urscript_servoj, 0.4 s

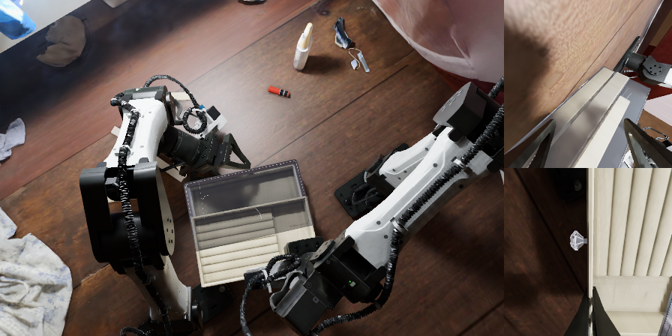R joints 103 82 57 -56 7 37, -42 14 92, 9 18 -98, 92 -40 1, 3. L joints -28 121 79 -80 47 20, 190 11 62, -66 -47 -58, -24 -60 76, 93. Camera 46 56 856, 15 -10 -98, -56 -83 0
servoj([1.8041, 1.4256, 0.9934, -0.9846, 0.1270, 0.6400]) # right
rq_move(247) # right
servoj([-0.4907, 2.1197, 1.3873, -1.3968, 0.8146, 0.3504]) # left
rq_move(2) # left

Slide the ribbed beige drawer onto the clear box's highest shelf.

servoj([1.7323, 1.3777, 0.9510, -0.9931, 0.1120, 0.5556]) # right
rq_move(255) # right
rq_move(0) # left
